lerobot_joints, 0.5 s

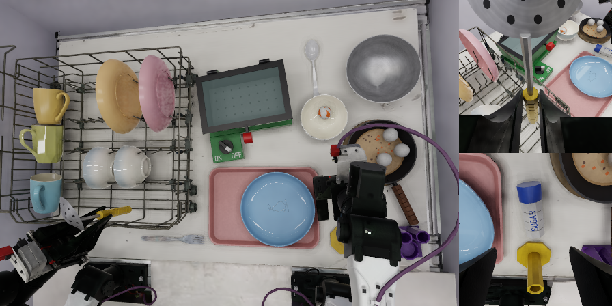R joints -6 74 54 -54 -2 -13, 233 -333 119, 28 0 -96, 11 -99 3, 86. L joints -18 34 47 -21 27 4, 215 157 331, 70 -70 -13, -71 -71 -1, 16. Camera 288 -206 876, 8 19 -98, 0 -98 -19
{"right_j1.pos": -6.3, "right_j2.pos": 74.1, "right_j3.pos": 54.2, "right_j4.pos": -53.7, "right_j5.pos": -1.8, "right_j6.pos": -12.8, "right_grip.pos": 96, "left_j1.pos": -17.8, "left_j2.pos": 34.4, "left_j3.pos": 47.2, "left_j4.pos": -20.8, "left_j5.pos": 27.0, "left_j6.pos": 4.2, "left_grip.pos": 18}

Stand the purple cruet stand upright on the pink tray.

{"right_j1.pos": -18.8, "right_j2.pos": 81.1, "right_j3.pos": 59.9, "right_j4.pos": -63.6, "right_j5.pos": -2.0, "right_j6.pos": -28.1, "right_grip.pos": 97, "left_j1.pos": -17.8, "left_j2.pos": 34.4, "left_j3.pos": 47.2, "left_j4.pos": -20.8, "left_j5.pos": 27.0, "left_j6.pos": 4.2, "left_grip.pos": 0}
